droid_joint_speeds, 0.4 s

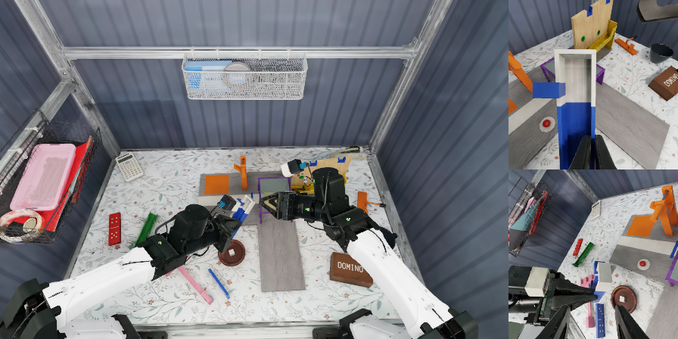R joints 22 68 60 -24 -35 26, 288 -85 294, 44 80 -41, 47 -60 -65, 40. L joints -47 76 48 -2 3 1, 271 4 207, 56 -67 -49, -75 -66 4, 3. Camera -113 -45 925, 63 0 -78, -2 -100 -1

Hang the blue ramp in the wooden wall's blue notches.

[0.00, 0.00, 0.00, 0.00, 0.00, 0.00, 0.54, 0.00, 0.00, -0.01, 0.02, 0.00, 0.00, 1.00]
